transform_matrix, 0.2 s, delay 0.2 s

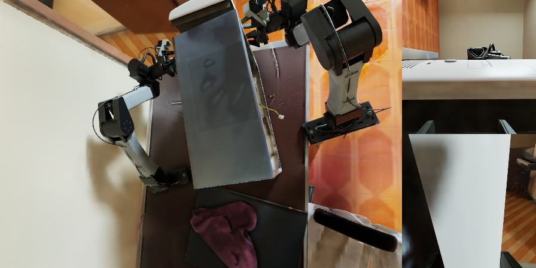R 381 -162 180, 22 98 -1, 97 -22 -5, 54. L 436 69 149, -2 -100 0, -1 0 100, 55. Camera -75 -175 842, 24 34 -91, -28 -87 -40
right matrix: 0.053 0.974 0.221 0.381 -0.003 -0.222 0.975 -0.162 0.999 -0.052 -0.009 0.180; gripper: 0.054
left matrix: 1.000 -0.006 -0.018 0.436 -0.018 0.002 -1.000 0.069 0.006 1.000 0.002 0.149; gripper: 0.055

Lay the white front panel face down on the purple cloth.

right matrix: 0.013 0.972 0.235 0.389 -0.002 -0.235 0.972 -0.156 1.000 -0.013 -0.001 0.190; gripper: 0.014
left gripper: 0.056
